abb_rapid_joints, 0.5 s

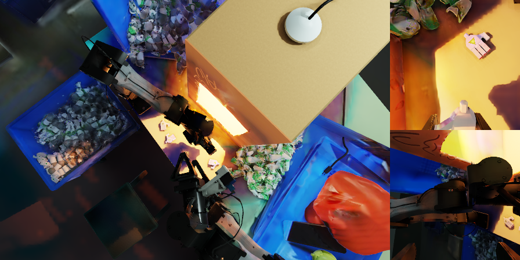R joints 107 46 64 -48 42 92, 43 -64 345, 46 81 -38, 12 -48 -87, 79. L joints -66 89 48 -14 9 22, 128 -45 73, 8 -58 -81, -100 -1 -9, 36. Camera 79 -42 974, 4 6 -100, 80 -60 0
T_ROB_R: MoveAbsJ [106.7,46.5,64.2,-48.4,41.6,91.7], vmax, fine, tool0;
T_ROB_R: g_MoveTo 78.7;
T_ROB_L: MoveAbsJ [-66.2,89.1,47.6,-13.7,9.1,22.0], vmax, fine, tool0;
T_ROB_L: g_MoveTo 35.7;

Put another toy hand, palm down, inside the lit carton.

T_ROB_R: MoveAbsJ [106.7,46.8,63.9,-48.0,41.6,91.7], vmax, fine, tool0;
T_ROB_R: g_MoveTo 79.7;
T_ROB_L: MoveAbsJ [-64.3,80.1,38.3,11.2,9.9,12.7], vmax, fine, tool0;
T_ROB_L: g_MoveTo 30.0;
